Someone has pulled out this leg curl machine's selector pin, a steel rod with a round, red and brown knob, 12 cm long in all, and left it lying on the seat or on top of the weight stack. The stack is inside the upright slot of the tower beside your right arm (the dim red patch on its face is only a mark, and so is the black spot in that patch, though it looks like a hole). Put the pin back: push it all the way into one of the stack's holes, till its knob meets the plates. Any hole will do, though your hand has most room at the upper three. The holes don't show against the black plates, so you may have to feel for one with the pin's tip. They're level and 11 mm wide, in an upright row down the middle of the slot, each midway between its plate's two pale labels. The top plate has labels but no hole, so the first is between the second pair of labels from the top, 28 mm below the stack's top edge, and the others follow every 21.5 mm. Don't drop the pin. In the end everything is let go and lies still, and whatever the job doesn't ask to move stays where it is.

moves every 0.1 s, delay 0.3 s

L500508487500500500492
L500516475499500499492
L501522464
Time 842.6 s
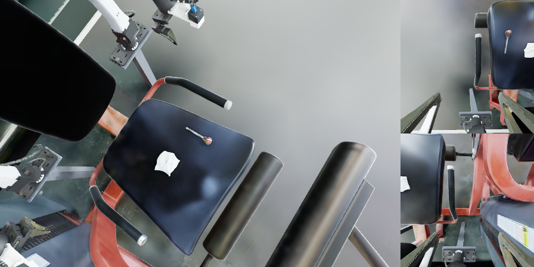C582 R389675196538589474447497415094 L489672352542587472444500417094

L504514472498497496500
L508509472497495494492
L509510470496494493492
L507515464496495494500
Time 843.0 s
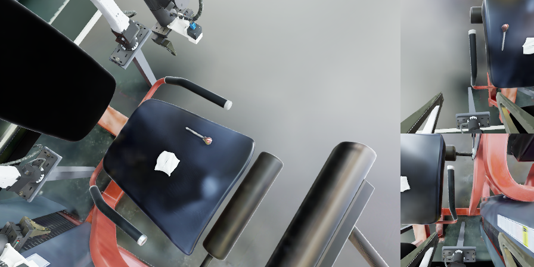C582 R389675196538589474447497415094 L487680345537589472440500420086

L507510472496495495500
L510510471496494495492
L511513468497494495492
L508520461497496496500
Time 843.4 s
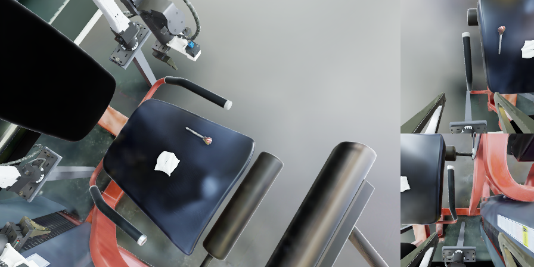C582 R389675196538589474447497415094 L487685335540587472441501420079

L508517469498496497500
L509515470497495496492
L509514468496495495492
L507519462497496495500
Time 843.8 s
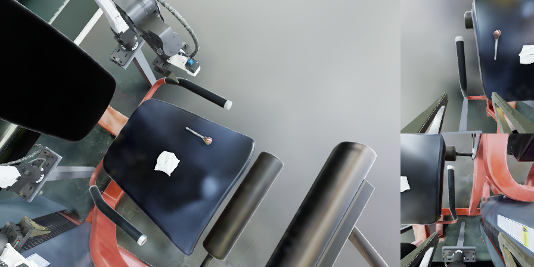C582 R389675196538589474447497415094 L487691325541586471441501419072

L507516469497496496500
L508516469497496496490
L508516468497495496490
L507520462497496496495
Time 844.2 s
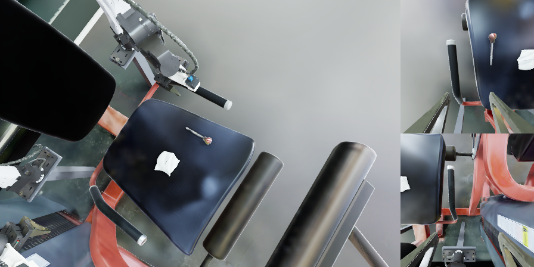C582 R389675196538589474447497415094 L487698315543585471442502419065

L506517469497496497500
L508518471497496496494
L508519471497496496494
L508525467497497496500
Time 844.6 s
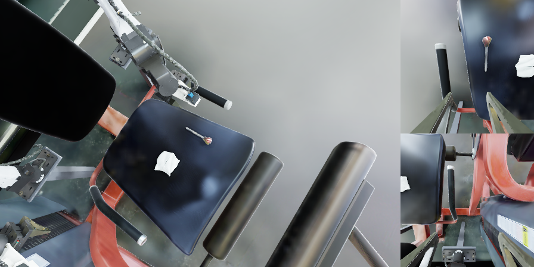C582 R389675196538589474447497415094 L488705305545585471443502418055

L506523472498497497500
L506519476498497497492
L507514480497497497492
L506513481497497497495
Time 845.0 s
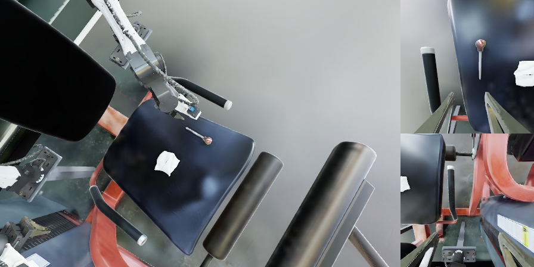C582 R389675196538589474447497415094 L489712297546584471443503418050

L506512483498497497500
L505510485498498497500
L504507487498498498500
L504505488498498498500
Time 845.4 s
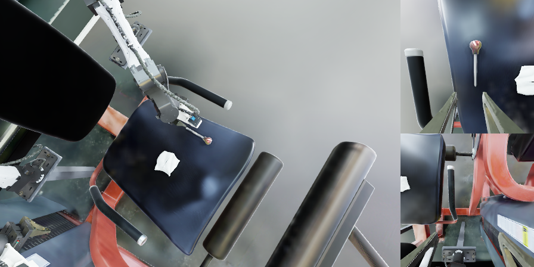C582 R389675196538589474447497415094 L490718291547583471444502417042

L504505489498498498500
L504505489498498498500
L504504489498498497500
L504502490499498497500
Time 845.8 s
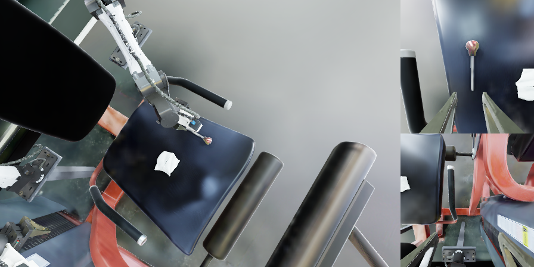C582 R389675196538589474447497415094 L490721289547583471445502417042

L504501492499498498500
L504499494
L504497494498498498500
L504495494498498498500
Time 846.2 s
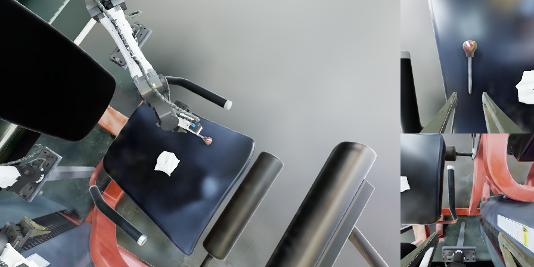C582 R389675196538589474447497415094 L490723287548583471445502417042

L504495494498498498500
L504496495
L503497496
L501499498
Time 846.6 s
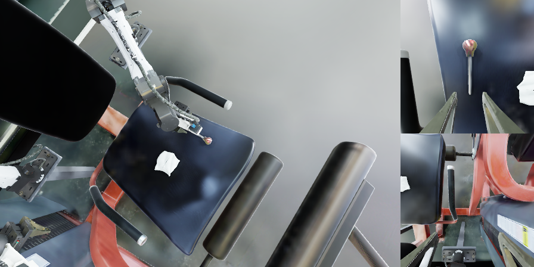C582 R389675196538589474447497415094 L490724287548583471445503416042

hold
hold
hold
hold
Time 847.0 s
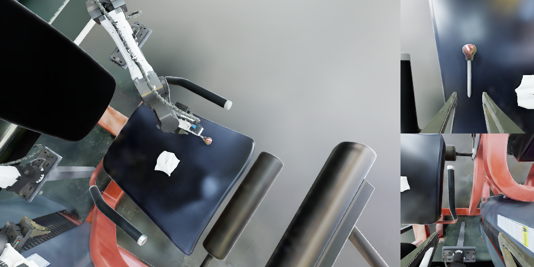C582 R389675196538589474447497415094 L491723286549582471446502416042

L504507498
L507515496
L507514496
L507515497500501500494
L507513497500501499494
L507513498
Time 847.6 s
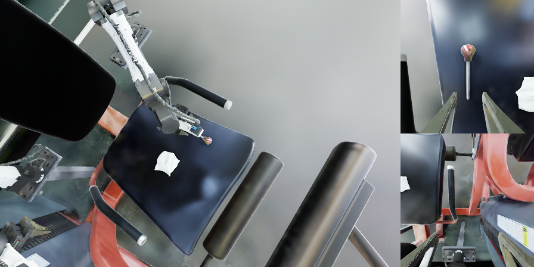C582 R389675196538589474447497415094 L491725284549582471446502416042

L506514500
L505513502
L506512504
L506512504
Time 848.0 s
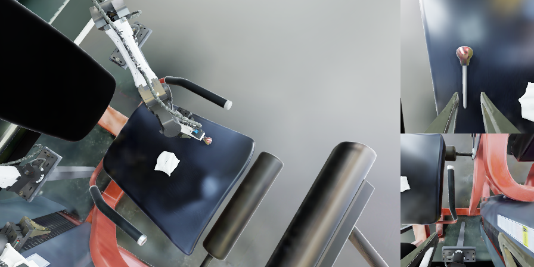C582 R389675196538589474447497415094 L493728282550581470446501416037

L506513505
L506514504
L506512505
L505510505
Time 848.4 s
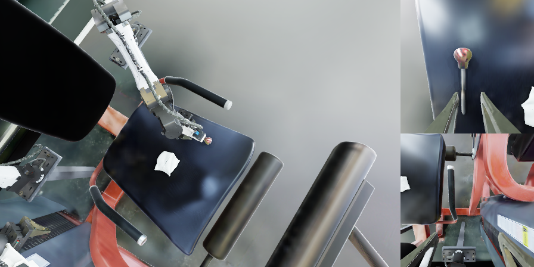C582 R389675196538589474447497415094 L494730281550581469446501416037

L504507506
L502506505
L502505505
L502506506
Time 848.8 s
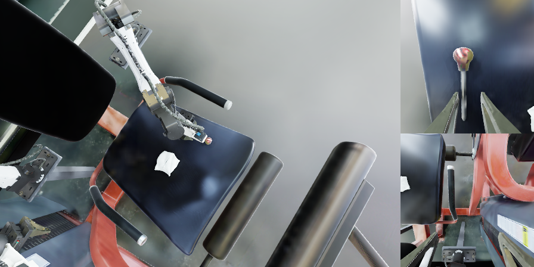C582 R389675196538589474447497415094 L495732281551581470446502416037

L502506506
L501506506
L499506504
L497506503
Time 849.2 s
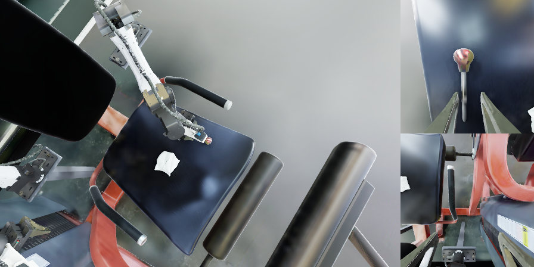C582 R389675196538589474447497415094 L495732281551581470446502416037

L497504502
L498503501
hold
hold
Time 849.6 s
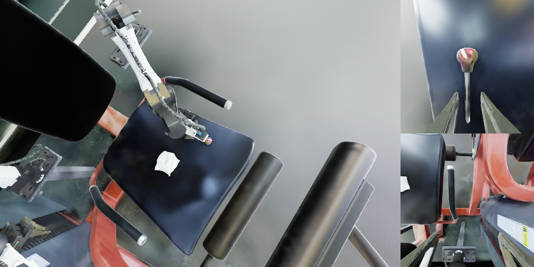C582 R389675196538589474447497415094 L496733282550581470446503416037

hold
L501500501500500500485
L502501503500500500485
L502501502500500500470
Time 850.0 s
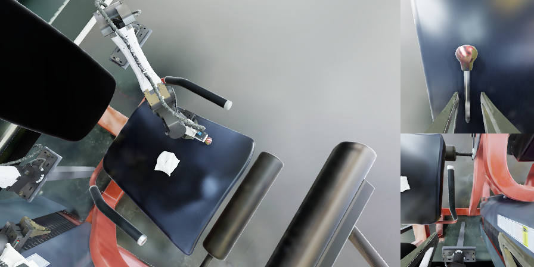C582 R389675196538589474447497415094 L495734282550581470445503416037

L502500502500500500477
L502500503500499500492
L502500503500499500493
L501500503500499500493
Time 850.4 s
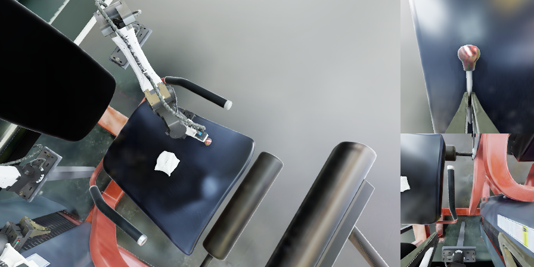C582 R389675196538589474447497415094 L495734282549581470445502416008

L501500503500499500493
L499492504500503497493
L497483504499506495493
L493476503497512491493
L490470500495516488493
L490463492492520484493
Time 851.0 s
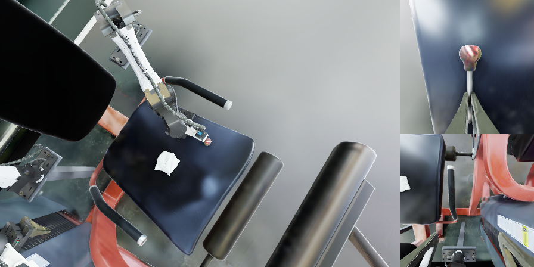C582 R389675196538589474447497415094 L495734282550581469444502417008

L491455482488523481493
L491452476485524480493
L490452475484525479493
R509502512503499500500 L490453474484524480493
